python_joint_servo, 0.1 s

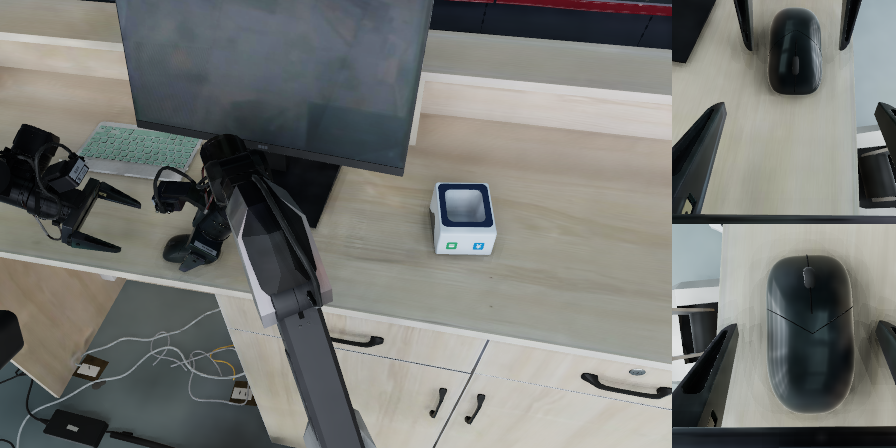R joints 25 132 -109 46 34 -51, 384 -64 20, 5 64 -77, 99 -11 -3, 84. L joints -20 136 -116 44 -61 60, 393 42 65, -8 -90 -43, -100 9 1, 90. Camera -124 -321 690, 64 1 -77, 0 -100 -1
right.servo_j([0.437, 2.306, -1.900, 0.810, 0.597, -0.889])
right.gripper.move(0.084)
left.servo_j([-0.348, 2.381, -2.028, 0.768, -1.058, 1.055])
left.gripper.move(0.090)

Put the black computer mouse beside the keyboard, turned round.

right.servo_j([0.434, 2.303, -1.903, 0.815, 0.598, -0.890])
right.gripper.move(0.085)
left.servo_j([-0.348, 2.381, -2.028, 0.768, -1.058, 1.056])
